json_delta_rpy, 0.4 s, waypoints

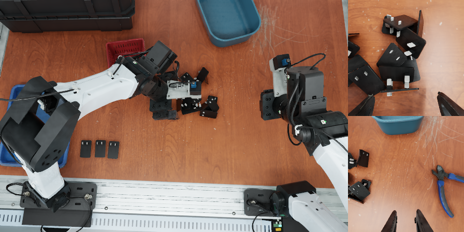R 272 -245 132, 56 11 -82, 20 -98 0, 26. L 271 -5 34, -3 -49 -87, -100 0 3, 82. Camera 8 4 855, 26 -1 -96, 4 -100 2

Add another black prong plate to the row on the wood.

{"right": {"position": {"x": -0.4, "y": -0.1, "z": -0.3}, "rotation": {"roll": -0.1, "pitch": 0.0, "yaw": 0.0}}, "left": {"position": {"x": 7.9, "y": -9.7, "z": -9.9}, "rotation": {"roll": -0.4, "pitch": -1.5, "yaw": 1.3}}}
